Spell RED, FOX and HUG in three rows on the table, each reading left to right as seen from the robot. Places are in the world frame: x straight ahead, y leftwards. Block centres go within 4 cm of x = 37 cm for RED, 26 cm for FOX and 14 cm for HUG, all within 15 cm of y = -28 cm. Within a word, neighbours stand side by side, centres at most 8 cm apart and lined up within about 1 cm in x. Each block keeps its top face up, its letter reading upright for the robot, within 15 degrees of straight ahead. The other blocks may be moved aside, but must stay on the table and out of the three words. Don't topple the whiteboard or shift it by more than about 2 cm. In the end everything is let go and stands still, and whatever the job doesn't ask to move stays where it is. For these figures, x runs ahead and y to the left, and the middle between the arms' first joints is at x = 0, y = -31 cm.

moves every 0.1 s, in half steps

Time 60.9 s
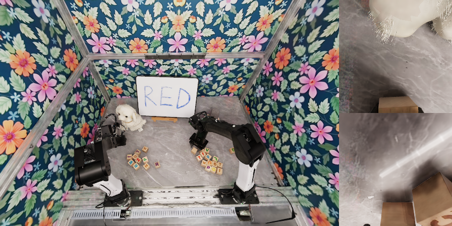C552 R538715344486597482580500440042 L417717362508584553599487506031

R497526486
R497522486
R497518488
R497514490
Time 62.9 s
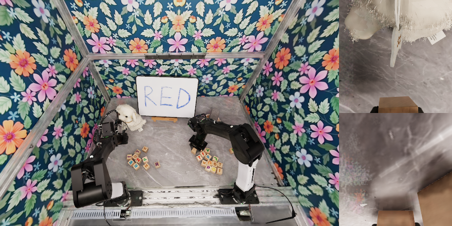C552 R538718342487597480580498439028 L426702359509583555599488502031

R500456500 L572484453493496507490
R498456504 L552496457493494507490
R499446506 L548508455492490505490
R500436504 L550514457493490507490
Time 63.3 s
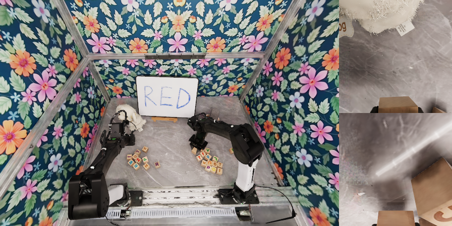C552 R538715341489597478580495440028 L438699354509584554600490499031

R499422506 L566514455495490509490
R499428506506500503490 L549508463497490506490
R505434506506500503490 L543506471499488508490
R510442503504500504490 L544508477499486508490
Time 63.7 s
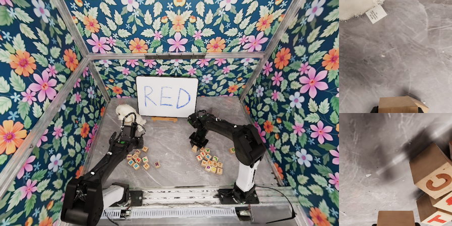C552 R538709342489597478580495440029 L450699350508585553600492497031

R514442503504500504490 L562508478499488510490
R513446507507500505490 L544508481499488508490
R515450509509500505490 L540506494499486510490
R521458510509500505490 L545498506503484510490
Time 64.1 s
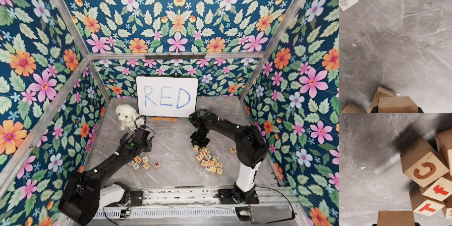C552 R539705341489597477579494439029 L462701347506586550600495496031

R525462510509498505490 L564492514505488510490
R521466510509498505490 L547490511507488507490
R523468506507498505490 L542492520507486507490
R522472504506498503490 L547492525505486510490
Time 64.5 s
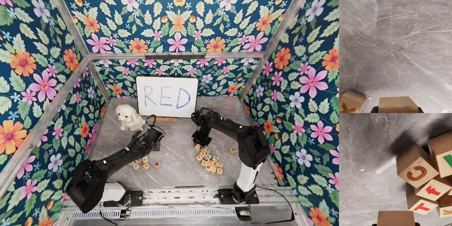C552 R541704342488597478579496439029 L473701348504586550600497496031

R526476501506498503490 L562494532505488510490
R522476500506498503490 L547494523505492508490
R522478500506496503490 L541494526507490507490
R521476504506496503490 L541494532505490508490
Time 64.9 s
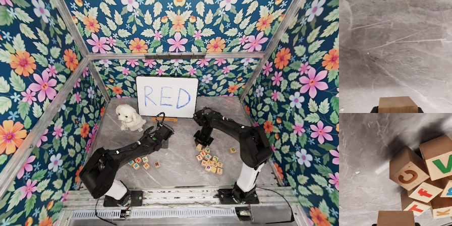C552 R544704342488597478579496439029 L484701352503586550600499497031

R522478504506498503490 L560496540505492508490
R520478502506498503490 L545496530505492506490
R520478502506498503490 L539502530505492506490
R520476502506498503490 L540508534505492508490
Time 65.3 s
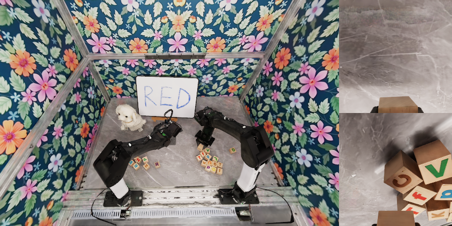C552 R546704342488597477579496439029 L495701358503586551600498497031

R520476502506498503490 L540508534505492508490
R516476502506498501490 L539516532505494506490
R512478501506498501490 L535520531505494506490
R510478501506498501490 L529526531505494506490
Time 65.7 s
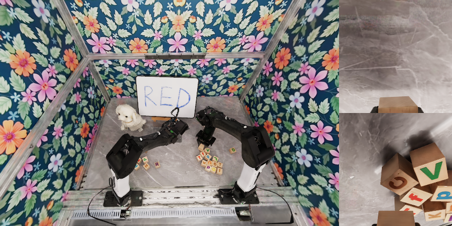C552 R547703342488597477579496439029 L504704363502586551600499498030

R510478501506498501490 L525532528507494505490
R510478501506498501490 L514532521507494505490
R508480501506498501490 L510530519508494503490
R506488501 L506524518508496503490
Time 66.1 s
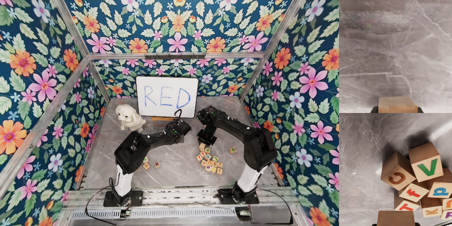C552 R547701342487597480580498440029 L506710364501587549600500498030

R504498500 L504520516510496503490
L499512512508496503490
L497514508508496503490
L492518505507496505490
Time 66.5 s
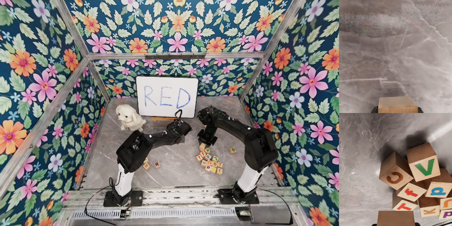C552 R548700342487597480580498440029 L508712366502586551600498498030

L490520503507496505490
L484526502505496508490
L478528500503494508490
L476528500503494510490
